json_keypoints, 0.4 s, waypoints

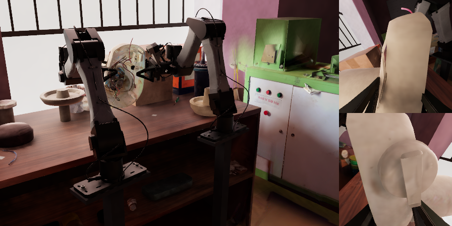R 397 -162 210, 30 95 0, 91 -29 29, 57. L 418 -54 231, -22 -97 0, -93 21 -29, 62. Camera -697 708 488, 68 -66 -32, -70 -72 0
{"right": {"points": [361.2, -276.4, 209.8, 362.1, -150.9, 198.4, 432.3, -172.9, 221.1]}, "left": {"points": [444.4, 63.1, 230.9, 379.5, -45.0, 218.9, 455.7, -62.6, 242.5]}}

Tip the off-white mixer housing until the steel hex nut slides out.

{"right": {"points": [357.6, -263.4, 199.0, 374.2, -143.6, 187.8, 403.4, -151.5, 211.0]}, "left": {"points": [431.7, 39.4, 208.8, 383.9, -72.0, 197.0, 416.9, -80.8, 221.9]}}
